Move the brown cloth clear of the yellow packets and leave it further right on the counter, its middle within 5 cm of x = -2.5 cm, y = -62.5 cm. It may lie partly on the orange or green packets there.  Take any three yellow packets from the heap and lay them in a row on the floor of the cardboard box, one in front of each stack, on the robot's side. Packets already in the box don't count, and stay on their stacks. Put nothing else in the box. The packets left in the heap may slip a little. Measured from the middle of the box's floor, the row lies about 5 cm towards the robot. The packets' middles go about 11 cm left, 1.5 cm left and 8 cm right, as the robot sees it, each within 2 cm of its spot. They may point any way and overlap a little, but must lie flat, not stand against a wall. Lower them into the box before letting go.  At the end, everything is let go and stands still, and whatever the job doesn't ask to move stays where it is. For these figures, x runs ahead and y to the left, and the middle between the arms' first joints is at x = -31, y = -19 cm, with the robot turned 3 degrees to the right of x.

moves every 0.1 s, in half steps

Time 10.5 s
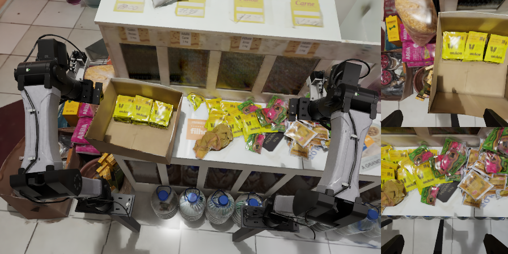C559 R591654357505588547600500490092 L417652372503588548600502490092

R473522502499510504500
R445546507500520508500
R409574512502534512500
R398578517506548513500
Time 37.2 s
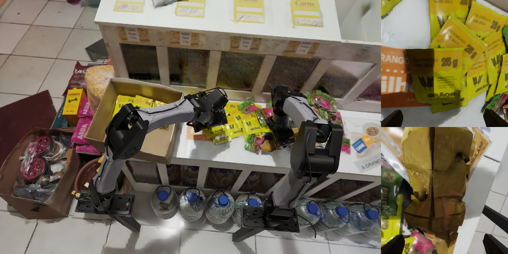C559 R595712366530595494518488402091 L527709382531589533592463511092

R499486504506502500500
R499494503
hold
hold
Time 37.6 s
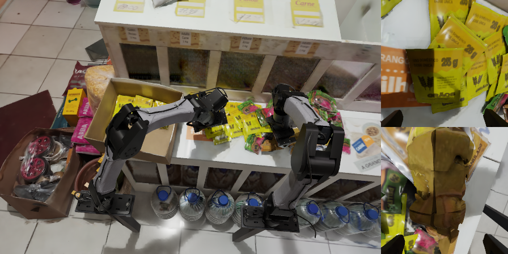C559 R595710366530595496517491402091 L527709382531589533592463511092

hold
R497480497502484499500 L503520510499498503500
R496458495504470499500 L508542518495498506500
R494426489508448498500 L509556522494498508500
R495408483509432495500 L505560522494498508500
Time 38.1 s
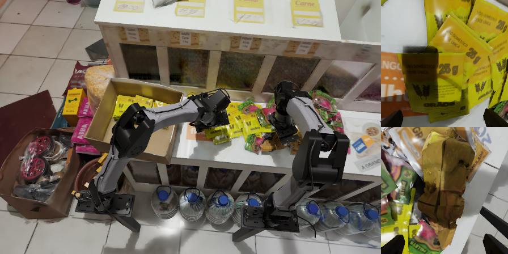C559 R594704366530595503525495403091 L529713383530590533593465511092

R493402479506420494500 L497548518495498506500
R491406478505414494500 L497534518
R490408480503412495500 L500524519
R488406487503410495500 L504524520
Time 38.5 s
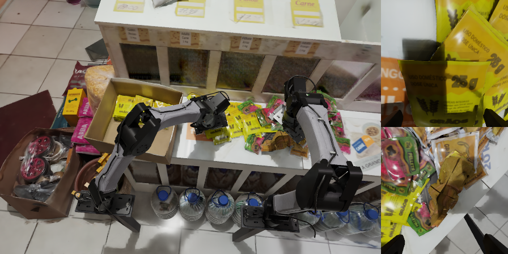C559 R593684362530593524563500422091 L528721385526592530594469514092

R488402489505410496500 L505516517
R488402489505410496500 L509506514
R486406490507410496500 L509500514505500496500
R484410490508410498500 L509498514505500496500
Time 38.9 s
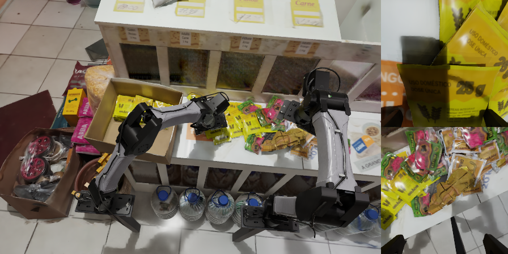C559 R593669359523591536585500447091 L528723385525592530594470514092

R481424493506418498500 L508498512
R480434496506426498500 L508498512
R479454500504440501500 L505500509
R482468503505450503500 L504500507
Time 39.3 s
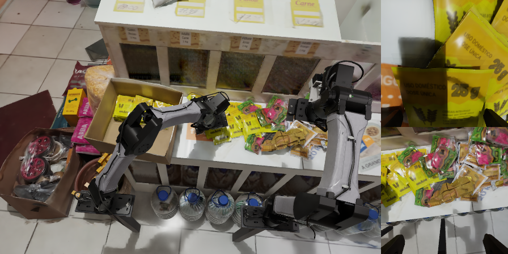C559 R592655355512589545598498479091 L529723386527591531594468514092

R487486511503466503500 L502500506
R488498516503476503500
R492502521504484505500
R495502523504488505500
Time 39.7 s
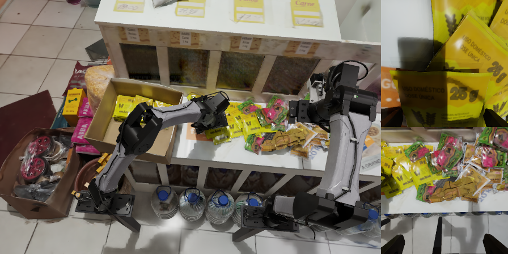C559 R591654354508589545599497487091 L529723387527591531594467513092

R497502524504490505500
R498502526506492505500
R499500523506494505500
R500496519507496502500
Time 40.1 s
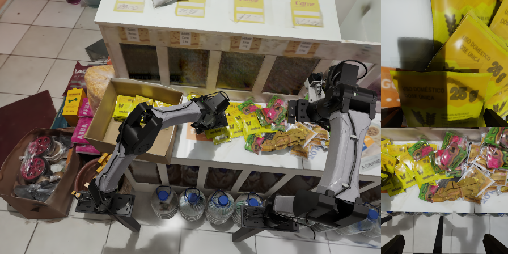C559 R590655355504590544600500491091 L529723387527591531594467513092

R503496516506498500500
R505494515506500498500
R504496511
R504498507
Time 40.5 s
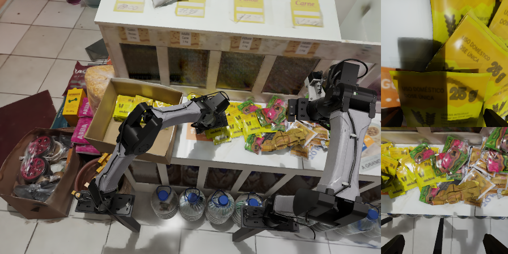C559 R591655356504589546600500492091 L529723387527591531594467513092

R503498503
hold
hold
L498500501500500500476
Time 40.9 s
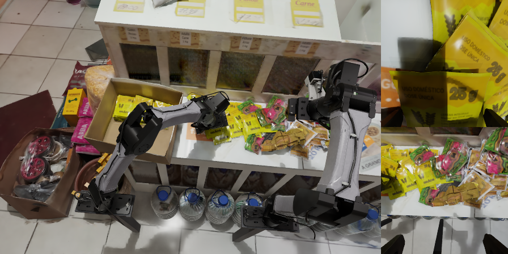C559 R591654357504588547600500492091 L529723387527591531594467513092

L499500498500500500476
L499500498500500500488
L499500498500500500495
L500500500500500500495
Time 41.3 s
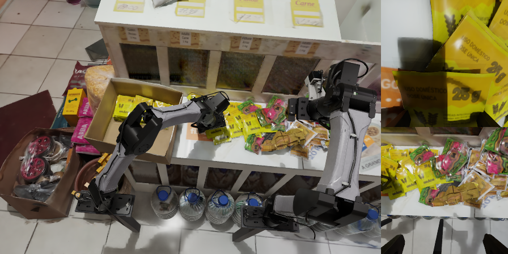C559 R591654357504588547600500492091 L529723387527591531594467513074

L500500500500500500495
L500500500500500500505
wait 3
L496470487
L492438473
L479398459499502504500
L463358449500502506500
L448316441501506510500
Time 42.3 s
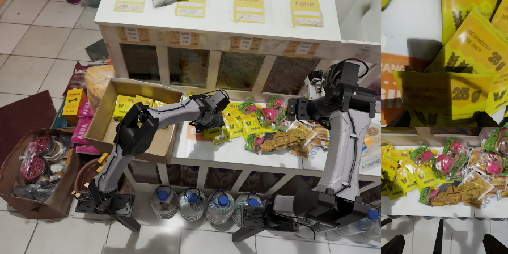C559 R591654357504588547600500492091 L526715383524593529595471513074

L433298435504508513500
L399314433502510520500
L367344431499512530500
L333390437497512539500
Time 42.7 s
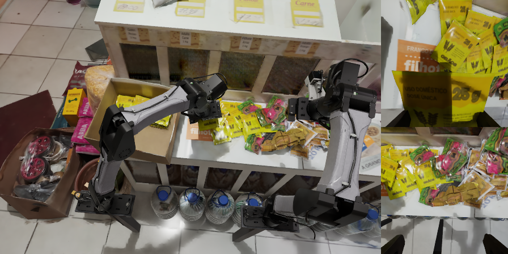C559 R591654357504588547600500492091 L519690377524592530596472508074

L314418447497514543500
L294450464497514543500
L284476471495514545500
L285492471495516545500
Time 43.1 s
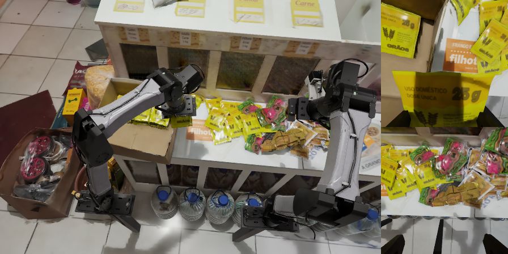C559 R591654357504588547600500492091 L490681373509596527599490503074

L296492470497518543500
L300490471497520539500
L303486472499520538500
L306486471499522538500
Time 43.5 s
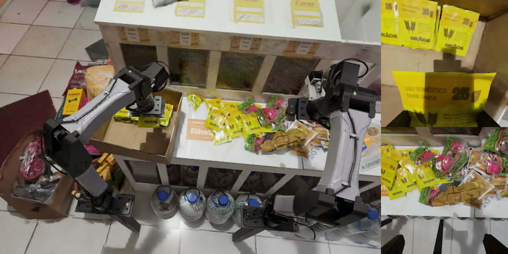C559 R591654357504588547600500491091 L460681373496597525600504498074

L314490468497524539500
L335492468495522537500
L356494470494522533500
L392496469494520527500
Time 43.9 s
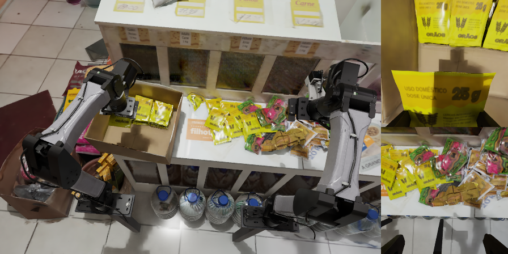C559 R591654357504588547600500491091 L436680372485596526598517492074

L417496469495518523500
L449496472497514516500
L469494474498510513500
L481496474497506509500
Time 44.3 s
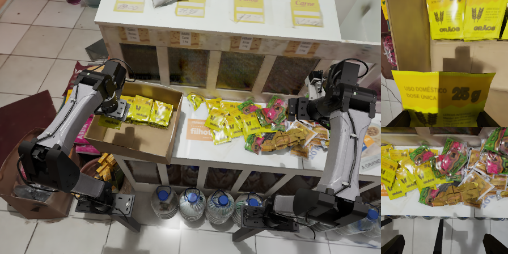C559 R591654357504588547600500491091 L430680371482595525597522486074

L484496476499502509500
L484496476498500507500
L484496476498500507500
L487496479
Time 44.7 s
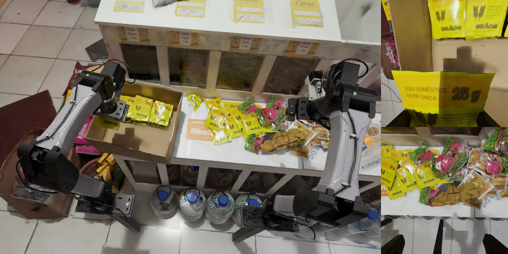C559 R591654357504588547600500491091 L429680370481595526596524485074

L491498484
L494500489
L498502494
hold
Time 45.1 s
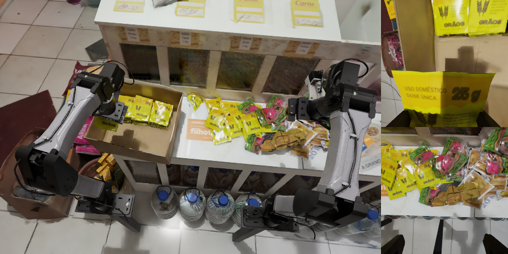C559 R591654357504588547600500491091 L428679369479595525596525485074

hold
hold
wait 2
L499536511
L498570520
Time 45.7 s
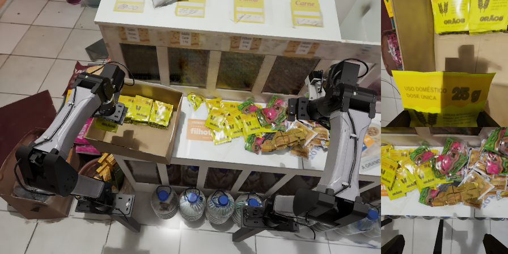C559 R591654357504588547600500491091 L427682367478595522595526484074

L496616535
L497634558509498495500
L493640571515498493500
L493638578517500493500
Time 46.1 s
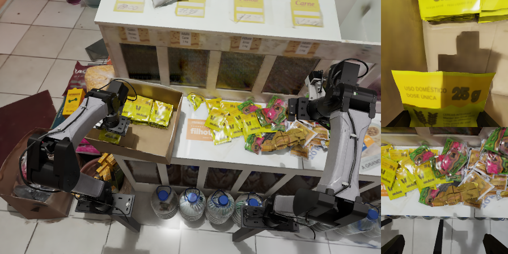C559 R591654357504588547600500491091 L424705368476596516595527484074

L494614575518502492500
L496594573520504492500
L500570559520504492500
L504556545518504492500
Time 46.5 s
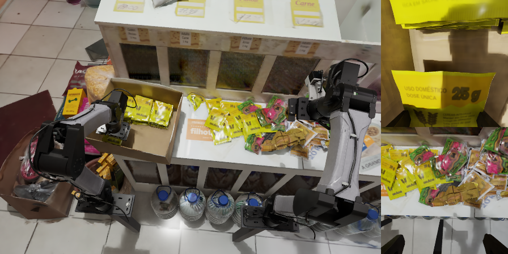C559 R591654357504588547600500491091 L421720372476595518595527485074

L506548532514504491500
L505544523512502492500
L507532521510502493500
L508520520508502491500
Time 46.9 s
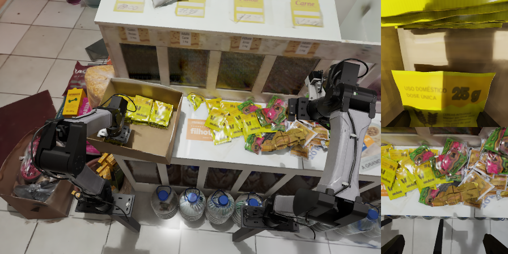C559 R591654357504588547600500491091 L420725373476595521595527485074

L510510524508502491500
L510510520506500492500
L514510517504500492514
L517510514504500492510
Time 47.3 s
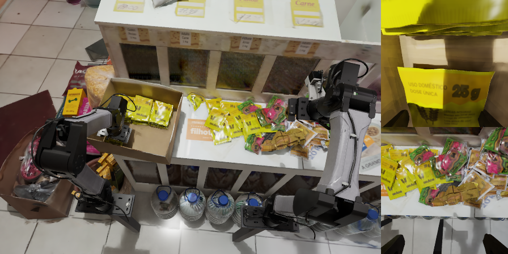C559 R591654357504588547600500491091 L420726374476594523595527485082

L514508512502500493505
L514506510502500493500
L511506509502500493500
L512504511502500493500
L512504511503500495500
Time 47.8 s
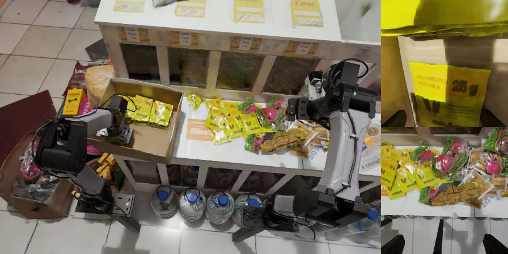C559 R591655357504588547600500491091 L420726374476594523595527485084

L514504510503500495500
L511502509503500495500
L509500510505500494500
L509500510505500494500
L509500508503500495500
L507500508
L507500508
L507500508
L511464503
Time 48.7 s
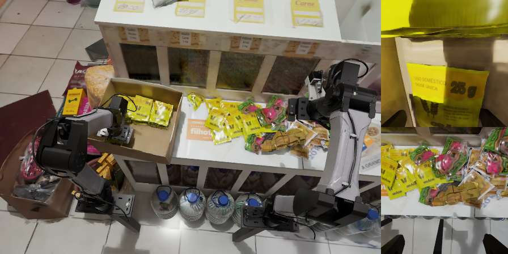C559 R591655357504588547600500491091 L421726374478595522595526485084

L514428498
L522376491
L524336476501502502500
L529322459494502502500
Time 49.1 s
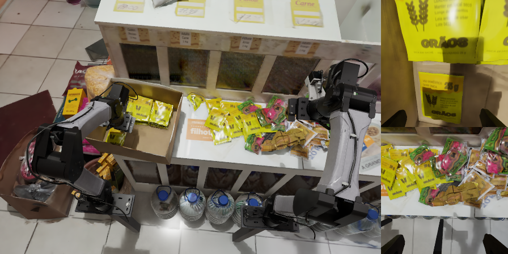C559 R591655357504588547600500491091 L427713380483594530596522486084

L529330445489502504500
L547356435480504504508
L563374432478506503508
L593418442479508500505
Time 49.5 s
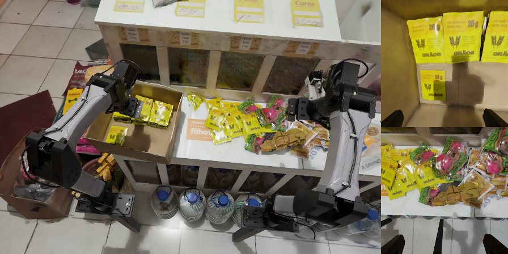C559 R591655357504588547600500491091 L442682380491593536597517481091

L611462453479508498500
L622500462480508498500
L626506473484508497500
L628498487492506494500
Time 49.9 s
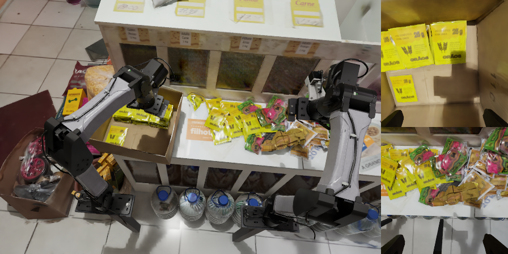C559 R591655357504588547600500491091 L468681378501595531595509471091

L631492497495506491500
L632494500497506490500
L633496502500508492500
L635504508500510492500
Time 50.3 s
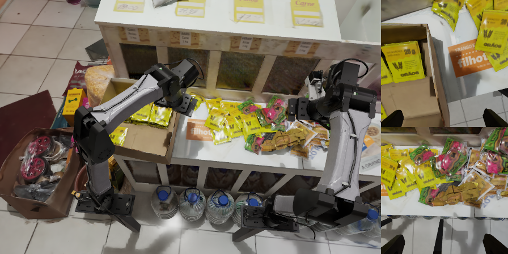C559 R591655357504588547600500491091 L494681380512595530593500464091

L634510514501510491500
L625536526500510492500
L617560532500510494500
L599588542501510496500
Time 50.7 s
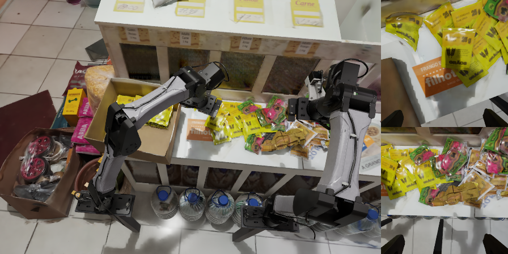C559 R591655357504588547600500491091 L518689384521594528590493458091

L586604548501512496500
L569598547501512496500
L563582547503512495500
L549552541507510496500
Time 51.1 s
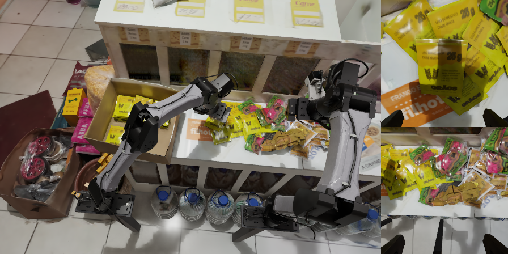C559 R591655357504588547600500491091 L530708390524594523589488455091

L534532535508510498500
L514512525508508500500
L502500518507506502500
L493496511506504505500
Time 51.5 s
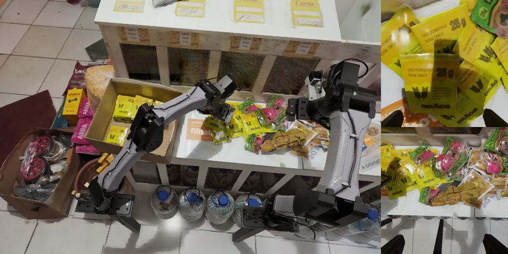C559 R591655357504588547600500491091 L534711392528593523587486453091

L490496509506504506500
L490496509506504506500
L488496510504504507500
L488498508504502507500
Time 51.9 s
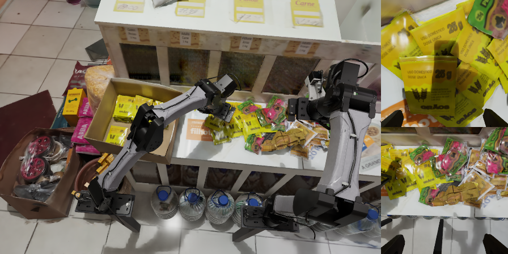C559 R591655357504588547600500491091 L535710392529593524586486452091

L487504504502502508500
L485510498500500508500
L485510498498498507500
L485510498498498507500
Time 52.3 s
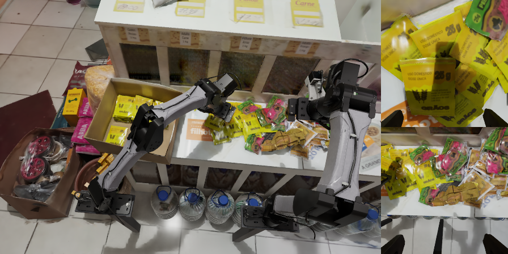C559 R591655357504588547600500491091 L535709393529593525586487450091

L487510498498498507500
L489508499
L494506500
L496504501
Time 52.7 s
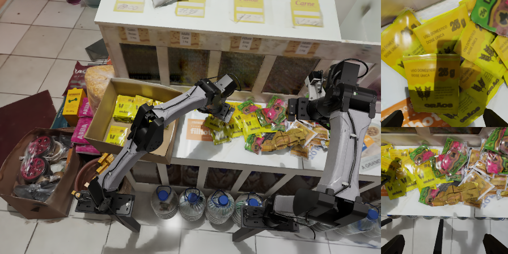C559 R591655357504588547600500491091 L534710392526593524586489450091

hold
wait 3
L499520511503498501500
L498542521503496503500
L499552523503498503500
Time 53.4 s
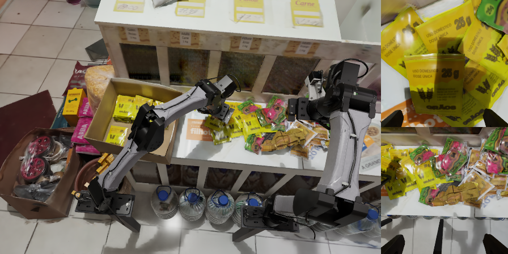C559 R591655357504588547600500491091 L533713393524594524587490451091

L503554524
L507544523
L514530523507500496500
L514516519506500494500
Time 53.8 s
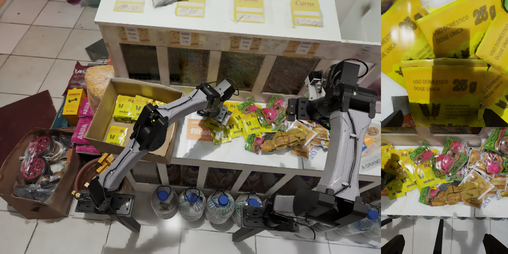C559 R591655357504588547600500491091 L532721395522595524587492452091

L513508515506500494500
L512504511505502496500
L511500509505502496500
L511500509505502496500
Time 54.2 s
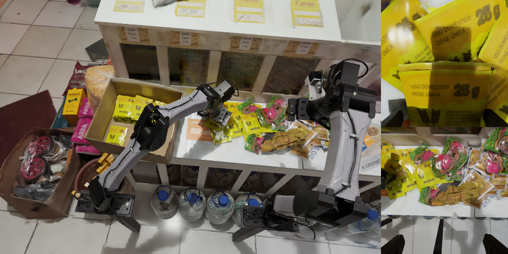C559 R591655357504588547600500491091 L532722396521595524587492452091

L511496509505500494500
L511494509505500494500
L508496506
L503498503
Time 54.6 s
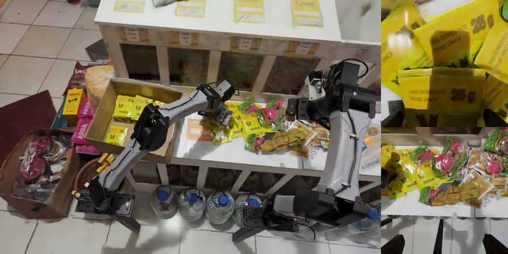C559 R591655357504588547600500491091 L533721397524594526587491452091

hold
hold
hold
hold
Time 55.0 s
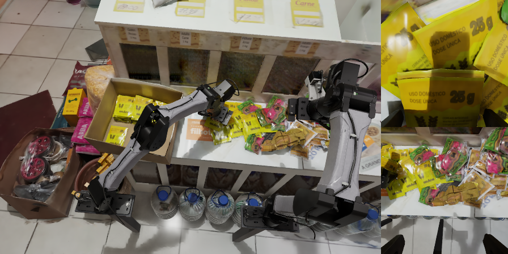C559 R591655357504588547600500491091 L534722397524593526587491452091

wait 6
L499496498
hold
hold
L499496498
hold
hold
L499498498500500500477
L499498498500500500477
L499498498500500500488
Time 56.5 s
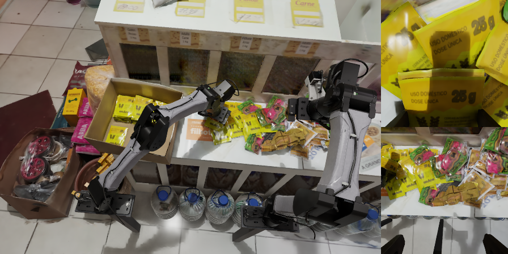C559 R591655357504588547600500491091 L533722397524594526587491452075

L499498498500500500494
L499498498500500500494
L499498498500500500495
L499498498500500500505
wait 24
L499468490
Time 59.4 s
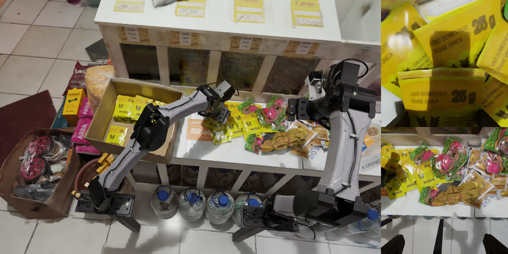C559 R591655357504588547600500491091 L533722397523594526587492452074

L496438480
L483404467
L478374463503498497500
L461358449505494496500
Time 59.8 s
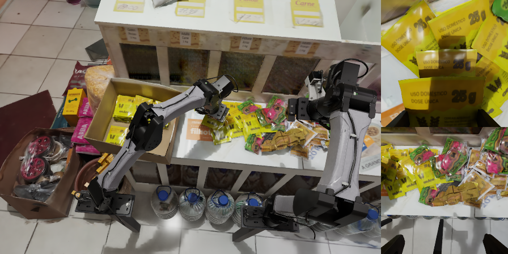C559 R591655357504588547600500491091 L529713393521594525588493452074

L443360440502492499500
L422380432499490503500
L413392435497490505500
L393418439496488508500
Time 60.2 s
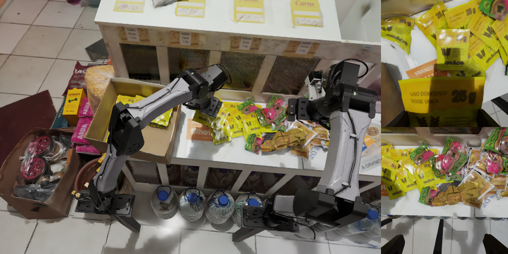C559 R591655357504588547600500491091 L517688382521594527589492456074

L381434447496486508500
L363462457496484508500
L354480470498482507500
L348494483499480504500
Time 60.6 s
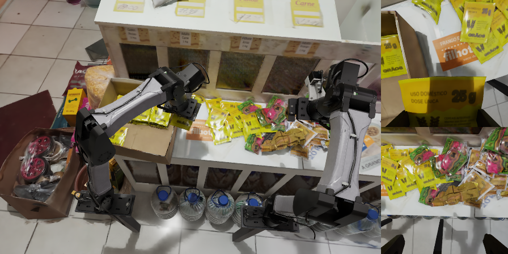C559 R591655357504588547600500491091 L493680373515596525593495463074

L353498485499482504500
L360498487501486504500
L364496488503490503500
L367498485501494504500
